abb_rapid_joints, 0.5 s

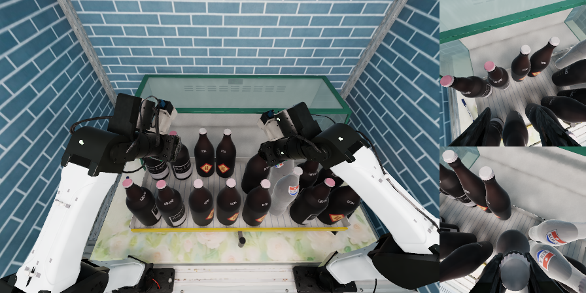R joints 37 88 105 -69 5 8, 311 -94 335, 55 29 -78, 45 -89 -1, 29. L joints -19 79 108 -75 0 0, 300 199 384, 66 -24 -72, -34 -94 0, 60. Camera -61 61 798, 65 -2 -76, -1 -100 1
T_ROB_R: MoveAbsJ [37.0,88.3,105.0,-68.9,4.6,7.8], vmax, fine, tool0;
T_ROB_R: g_MoveTo 29.3;
T_ROB_L: MoveAbsJ [-19.3,79.2,108.2,-75.5,0.4,0.1], vmax, fine, tool0;
T_ROB_L: g_MoveTo 60.1;

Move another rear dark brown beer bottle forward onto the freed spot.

T_ROB_R: MoveAbsJ [38.1,86.1,99.7,-61.8,5.6,7.7], vmax, fine, tool0;
T_ROB_R: g_MoveTo 0.0;
T_ROB_L: g_MoveTo 59.5;
